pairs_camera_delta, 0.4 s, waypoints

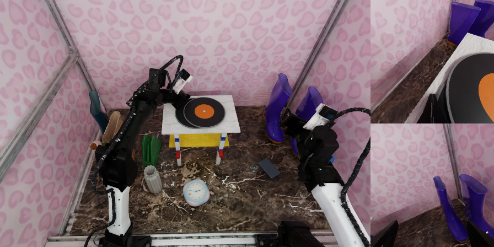R 412 -27 705, 22 -71 67, 92 37 10, 93. L 11 -117 847, 71 -8 70, 58 62 -52, 0. Camera 892, -2 -64 -77

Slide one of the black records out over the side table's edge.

R: position x=+0 y=+0 z=+0 | L: position x=+13 y=+16 z=-12 rotation rx=-0.6 ry=-1.0 rz=-0.7
